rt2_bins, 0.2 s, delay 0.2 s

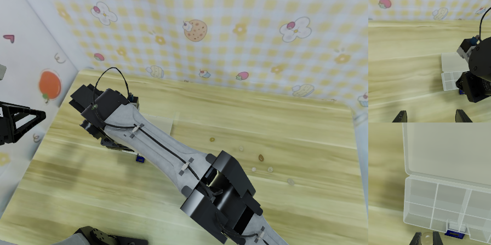R 275 224 58, 8 16 -98, 1 -99 -16, 13. L 260 371 253, 62 -33 -72, -25 -94 22, 49. Camera 101 11 615, 41 10 -91, 11 -99 -6

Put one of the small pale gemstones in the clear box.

0 127 130 123 128 128 128 255 128 128 128 128 128 128 121
